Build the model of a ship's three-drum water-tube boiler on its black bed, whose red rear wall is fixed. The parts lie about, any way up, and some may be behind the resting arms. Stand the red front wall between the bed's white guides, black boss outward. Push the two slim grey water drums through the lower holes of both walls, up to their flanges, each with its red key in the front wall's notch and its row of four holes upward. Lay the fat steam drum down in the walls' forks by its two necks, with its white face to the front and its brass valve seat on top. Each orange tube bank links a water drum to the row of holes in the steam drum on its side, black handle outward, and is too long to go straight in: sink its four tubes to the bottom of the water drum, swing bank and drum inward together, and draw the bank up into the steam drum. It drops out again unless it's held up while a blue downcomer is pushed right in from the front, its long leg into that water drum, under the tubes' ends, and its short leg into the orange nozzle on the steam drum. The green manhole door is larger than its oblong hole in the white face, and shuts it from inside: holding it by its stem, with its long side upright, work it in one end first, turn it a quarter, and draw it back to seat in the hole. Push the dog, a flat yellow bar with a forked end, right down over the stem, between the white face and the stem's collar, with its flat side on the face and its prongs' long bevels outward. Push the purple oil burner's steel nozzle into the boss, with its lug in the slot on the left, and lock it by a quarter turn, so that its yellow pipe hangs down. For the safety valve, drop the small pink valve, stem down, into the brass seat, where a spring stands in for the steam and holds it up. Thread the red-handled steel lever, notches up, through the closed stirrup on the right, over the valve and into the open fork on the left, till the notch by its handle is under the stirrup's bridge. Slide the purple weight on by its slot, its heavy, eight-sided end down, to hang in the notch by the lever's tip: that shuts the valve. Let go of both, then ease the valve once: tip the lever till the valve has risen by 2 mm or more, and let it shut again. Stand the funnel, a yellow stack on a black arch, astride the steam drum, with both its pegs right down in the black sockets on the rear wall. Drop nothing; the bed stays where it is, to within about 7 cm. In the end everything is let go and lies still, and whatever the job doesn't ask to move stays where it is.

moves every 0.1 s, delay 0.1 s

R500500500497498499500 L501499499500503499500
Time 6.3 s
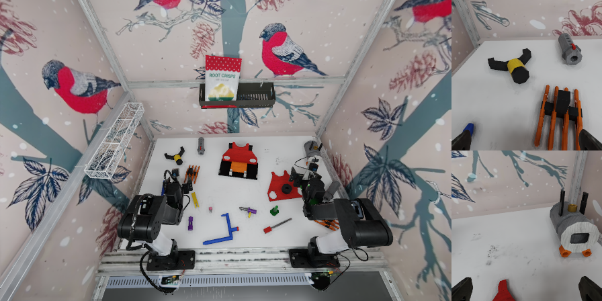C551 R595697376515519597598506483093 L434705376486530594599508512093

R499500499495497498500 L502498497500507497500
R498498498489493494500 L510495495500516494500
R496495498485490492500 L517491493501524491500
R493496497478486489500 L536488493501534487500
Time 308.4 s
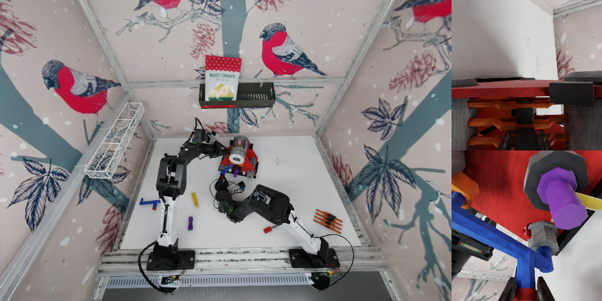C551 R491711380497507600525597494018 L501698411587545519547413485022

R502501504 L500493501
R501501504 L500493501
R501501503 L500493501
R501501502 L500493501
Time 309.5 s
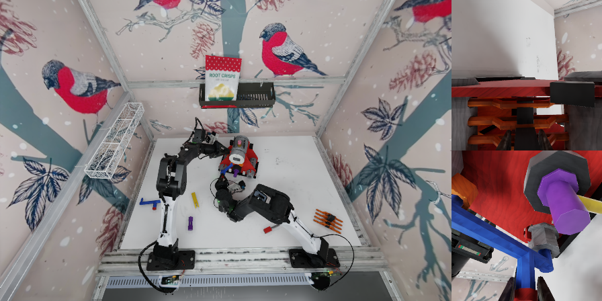C551 R492711381497507600525597494018 L501698411587545519548413486020

R497503494499498499527 L500494501500500500490
R497503494499499499527 L501494501500500499491
R497503494499499500519 L501494501500500499491
R497502494 L501494501
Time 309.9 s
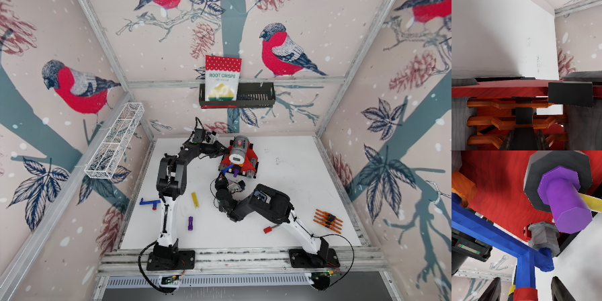C551 R491711381496508600525597493043 L501698411587546519548414485018

R498502494 L500494501
R498502494 L500494501
R498501488 L500494501
R499501483 L501494501
R499500477 L501494501
R502500472 L502495501501500497490
R500497471 L502495501501500497490
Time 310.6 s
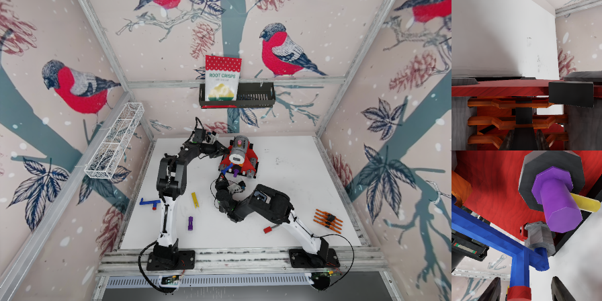C551 R492713380496509600526596492043 L501698411587546519549414486018

R500491474 L502496501501500496490
R500489481 L502496501501501495490
R501489485 L502496501501501495490
R501489486 L503496502502501494490
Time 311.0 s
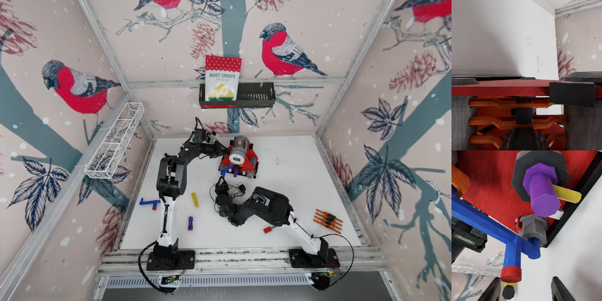C551 R491714376496509599527596492043 L501698411587546519548413487018

R501489487 L503496502502501494490
R501489487 L503496502502501493490
R501489487 L503496502502501494490
R501489488 L503495503503502494490
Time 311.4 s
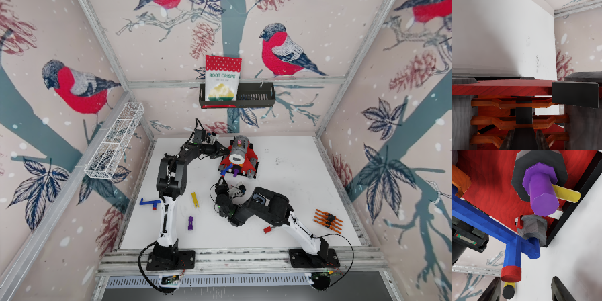C551 R491714376496509599527596492043 L501699411588544519547412489018

R501489488 L503493503505502495490
R501489488 L503493503505502495490
R501489488 L503493503505502495490
R501489488 L503493503505502495490
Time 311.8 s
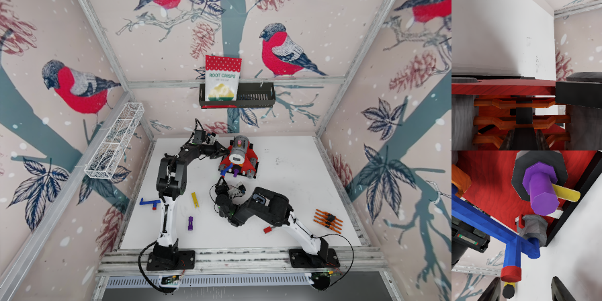C551 R491714375496509599527596492043 L501699411588544519546412490018

R500489490 L503493503505502495490
R500490495 L503492503505503496490
R501494499 L503492503505503496490
R502498500 L503493503505502496490
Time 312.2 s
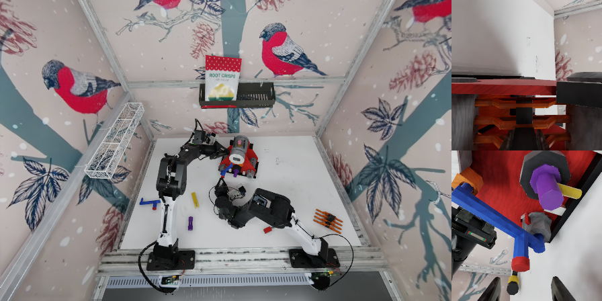C551 R491711372496508600525596493043 L501700411588544519546412490018

L503492503505502496490
L503492503505502496490
L503492503505502496490
L503492503505502496490
R500498501 L503492503505503496490
R500498501 L503492503505502496490
L503492503505502496490
L503493503505502496490
L503493503505502496490
R500499501500500500460 L504488502506503494490
R500499501500500500460 L505483501506504493490
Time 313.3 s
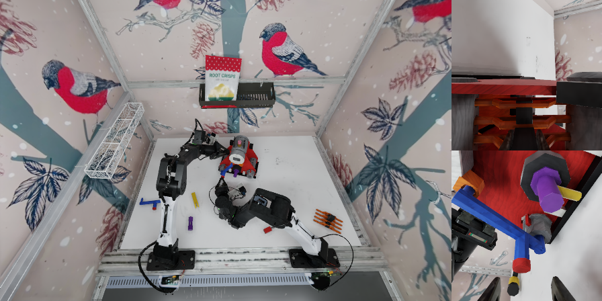C551 R491711372496508600525596493033 L501700411588544519546412490018

R499499503500500500478 L505480500506505493490
R498498506 L505477499506505492490
R498498507 L505478499506505492528
R498498509 L505478499506505492528
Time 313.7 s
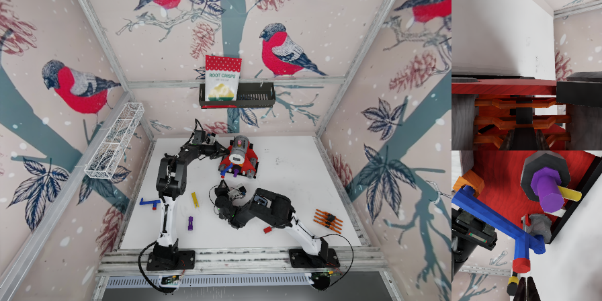C551 R491711372496509600526596493000 L501699411588543518545411490021

R497497509 L499476499507505493520
R498498511 L493476500509504495500
R498498511 L486475500509503496500
R498499511 L481473501510503496500
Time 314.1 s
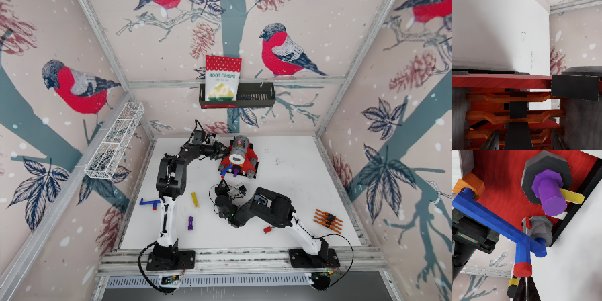C551 R492711374497509600525596492000 L501699409590541515542410493044

R497500508 L483471501511503497500
R496500506 L487468501512503497500
R495500505 L494467501513503497500
R495500505 L498467501514504496500
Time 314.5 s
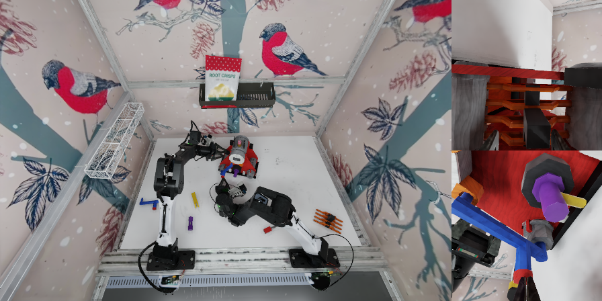C551 R492711375497509600525596492000 L496700409590541515542410496044

R495500505 L499468502514503496500
R495500505 L499470503513503496500
R495500505 L499470504513503497500
R497501504 L499469506514503497500
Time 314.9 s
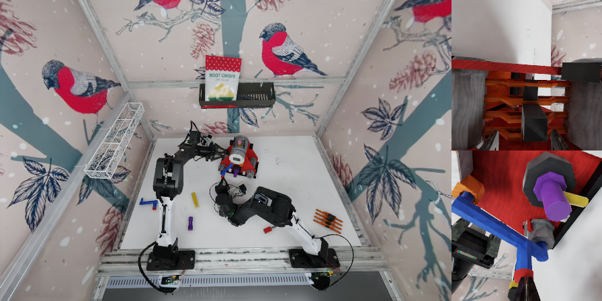C551 R492710375497508600525597493000 L495699408590541514542409495044

R499503503 L499469506514503497500
R500505501 L499468506514503496500
R501505501 L499468507514502496500
R501505501 L499468507514502496500
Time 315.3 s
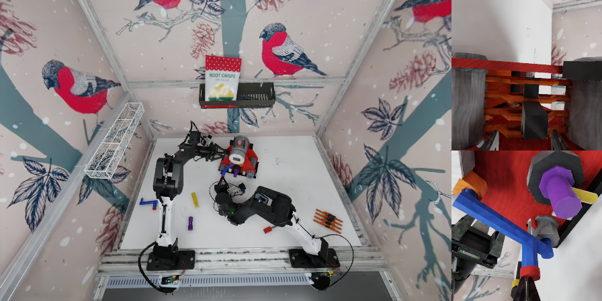C551 R491709376495508600524597493000 L495699408590541514542409495044

R501505501 L499468507514502497500
R501505500 L499468507514502497500
R501505500 L499468507514502496500
R501505501 L499468507514502496500
R501505501 L499468507514502496500
R501504501 L499468507514502497500
R501505500 L499468507514502497500
R501505501 L499471507513502497500
R501505501 L499475507512502497500
R501505500 L499478507512502497500
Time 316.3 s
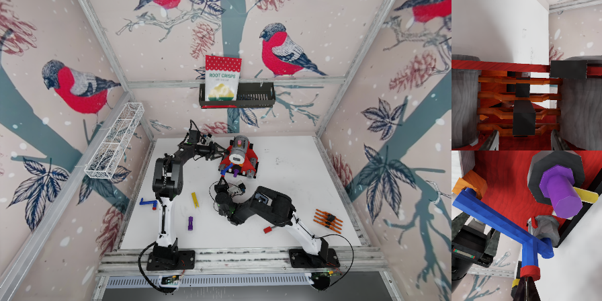C551 R491709376495508600524597493000 L495697408590540514541409493044

R502505500 L499478507512502497500
R502505500 L499478507512502498500
R502505500 L499479507511502498500
R502505500 L499479507511502498500
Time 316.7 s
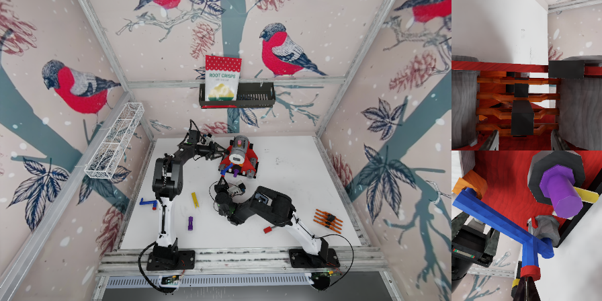C551 R491709376495508600524597493000 L495697408591540514541409493044

R502505500 L499479507511501498500
R500505493 L497476503513500499500
R497505485 L495472500514498500500
R496505478 L487468490519494503500
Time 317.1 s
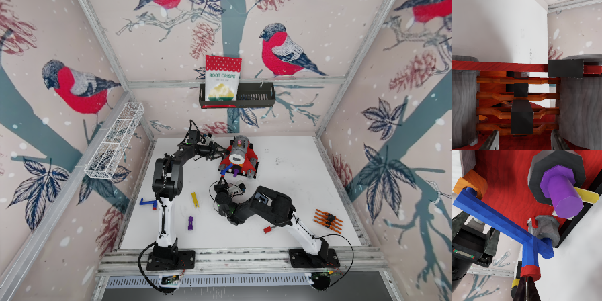C551 R491709376495508600524597493000 L495696407591540514541409492044

R497505474 L481465484523489506500
R506505475496499496500 L470468475526486509500
R518502480492498495500 L463471473529484511500
R539497481484495493500 L454481468529483514500
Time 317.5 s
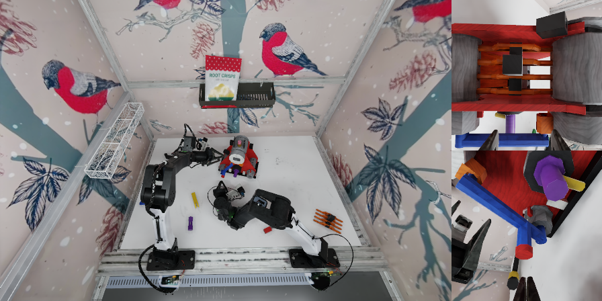C551 R489711371494509599527596493000 L491693396588543523546412489044

R549490479478491493500 L448490465529483516500
R561491476470488490500 L444497462528484517500
R567500474465486487500 L443500462527486518500
R573512467459484482514 L443504462525487519507
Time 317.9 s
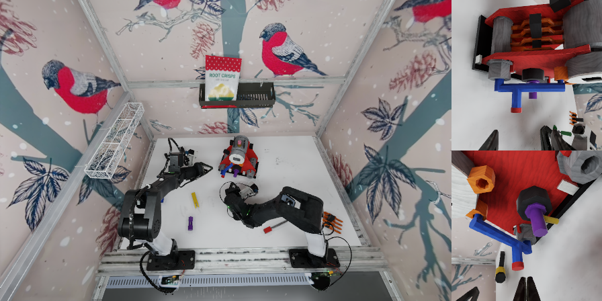C551 R507705365488530595536590476000 L473694376575549545561422484044

R577522461456482478509 L443507461523488520507
R580527455453480476516 L443510460521490521506
R582528450451478474508 L442513458518491522500
R583528445450477474517 L442517456515492522500
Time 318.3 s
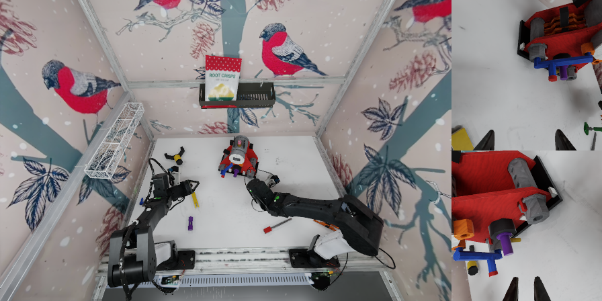C551 R531701359483562576551572452015 L455700359558551563574435484052

R581523442449475475512 L444521453511493522500
R578514441450475477521 L450523453508496521506
R577508440450474479515 L457522454506499520506
R577504439456476483520 L463520458504501519505
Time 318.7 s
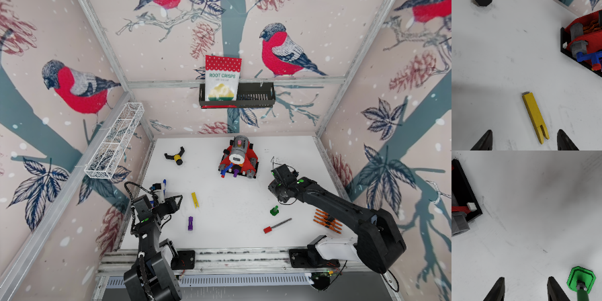C551 R558704350491592539570534437040 L433707345535555576587452494056

R578503440461478486512 L466519460503503519500
R577501441472482491510 L466516463503503521500
R574497447481485495500 L463514466502503522500
R569493454490488498500 L459503478501502527500
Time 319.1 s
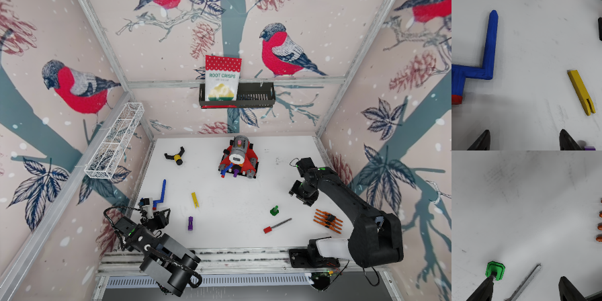C551 R585705337500600508579505439058 L418715331518560578594465505059

R564494457493488499500 L454494488500501531500
R554497462493488500500 L460485501499500530500
R547499467493488501500 L464482508498498526500
R536499474495488502500 L472487513498498519500
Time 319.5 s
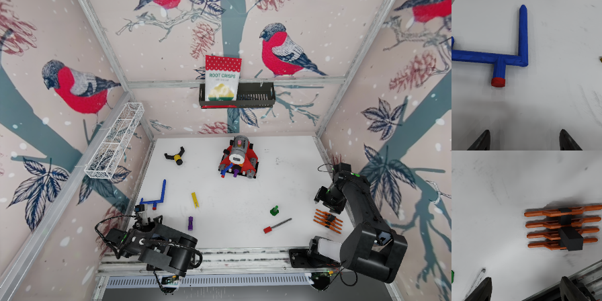C551 R608702326503600504579500439059 L409716327505564577598484507059

R531498480496490502500 L477493516499498513500
R521499487497491502500 L479501519500497509500
R514501492498492502500 L481507521501497507500
R504512495498494502500 L483508519502497506500
